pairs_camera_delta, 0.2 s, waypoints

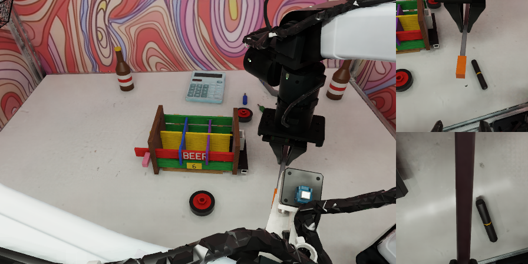R 163 51 492, 8 75 65, 93 18 -31, 8. L 98 130 312, 29 -18 94, 95 16 -27, 29. Camera 495, -3 -74 -68

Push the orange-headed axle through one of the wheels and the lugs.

R: position x=-10 y=+1 z=-23 rotation rx=+0.9 ry=-2.7 rz=-1.0 grip=-8 | L: position x=+0 y=+0 z=+1 rotation rx=+0.1 ry=-0.3 rz=-0.1 grip=+1
